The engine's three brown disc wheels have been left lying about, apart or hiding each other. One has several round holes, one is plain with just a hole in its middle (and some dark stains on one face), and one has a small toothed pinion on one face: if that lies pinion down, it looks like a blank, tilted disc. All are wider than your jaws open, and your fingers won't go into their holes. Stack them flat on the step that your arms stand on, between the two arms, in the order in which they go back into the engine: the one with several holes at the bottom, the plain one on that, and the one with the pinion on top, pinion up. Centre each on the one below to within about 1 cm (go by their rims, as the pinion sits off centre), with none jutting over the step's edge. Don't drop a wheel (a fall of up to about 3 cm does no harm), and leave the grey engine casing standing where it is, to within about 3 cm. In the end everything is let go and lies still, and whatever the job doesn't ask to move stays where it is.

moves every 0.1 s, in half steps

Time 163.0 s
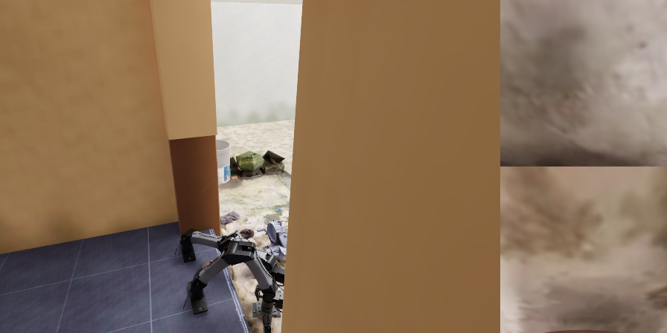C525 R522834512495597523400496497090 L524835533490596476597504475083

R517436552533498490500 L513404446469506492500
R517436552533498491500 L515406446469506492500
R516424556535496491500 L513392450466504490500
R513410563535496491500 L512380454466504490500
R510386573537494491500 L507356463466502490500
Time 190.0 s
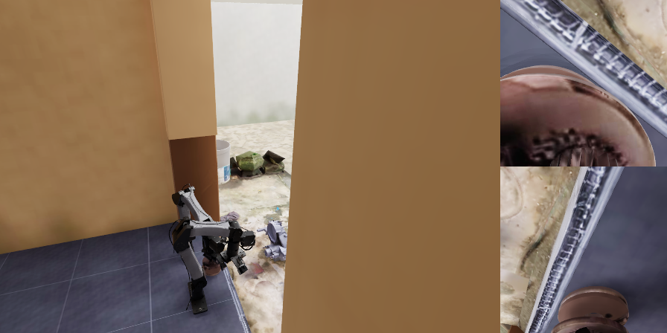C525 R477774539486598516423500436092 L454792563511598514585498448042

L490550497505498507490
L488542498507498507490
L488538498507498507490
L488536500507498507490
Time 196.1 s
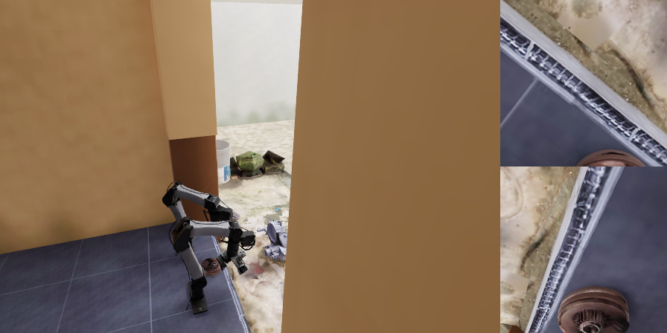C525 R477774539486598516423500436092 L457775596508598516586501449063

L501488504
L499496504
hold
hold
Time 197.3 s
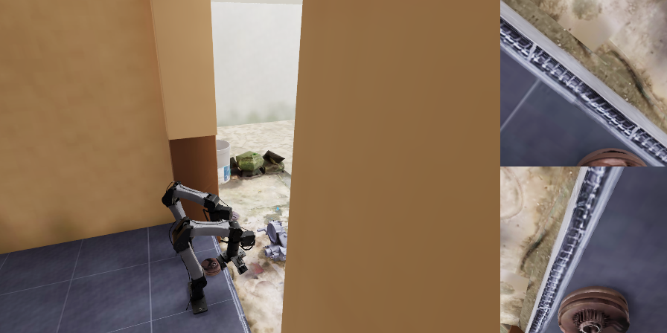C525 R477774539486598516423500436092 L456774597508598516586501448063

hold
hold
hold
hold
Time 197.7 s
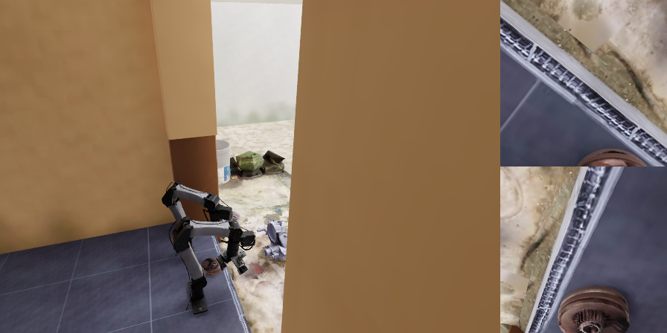C525 R477774539486598516423500436092 L456774597508598516586501448063

done
